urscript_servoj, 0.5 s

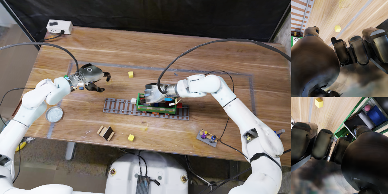R joints -5 -39 -55 -89 -72 57 -1, 506 21 116, 6 15 -99, -4 -99 -15, 2, tips 40 -151 237, 39 -160 236, 32 -137 144, 51 -142 133, 63 -144 118. L joints 48 67 16 -103 26 -22 -22, 551 244 160, 12 -22 -97, 95 -26 17, 37, tips -43 142 236, -44 189 236, -17 148 143, 1 156 132, 19 161 122. Camera 32 1 1135, 43 4 -90, 9 -100 0
servoj([-0.0818, -0.6879, -0.9662, -1.5568, -1.2634, 0.9991, -0.0197]) # right
rq_move(249) # right
set_thumb([0.040, -0.151, 0.237]) # right
set_index([0.039, -0.160, 0.236]) # right
set_middle([0.032, -0.137, 0.144]) # right
set_ring([0.051, -0.142, 0.133]) # right
set_little([0.063, -0.144, 0.118]) # right
servoj([0.8394, 1.1620, 0.2728, -1.7904, 0.4623, -0.3923, -0.3882]) # left
rq_move(154) # left
set_thumb([-0.043, 0.142, 0.236]) # left
set_index([-0.044, 0.189, 0.236]) # left
set_middle([-0.017, 0.148, 0.143]) # left
set_ring([0.001, 0.156, 0.132]) # left
set_little([0.019, 0.161, 0.122]) # left

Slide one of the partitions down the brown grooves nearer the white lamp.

servoj([-0.0953, -0.6838, -0.9743, -1.5454, -1.2941, 0.9843, -0.0512]) # right
rq_move(255) # right
set_thumb([0.040, -0.150, 0.237]) # right
set_index([0.039, -0.161, 0.236]) # right
rq_move(148) # left
set_thumb([-0.043, 0.143, 0.236]) # left
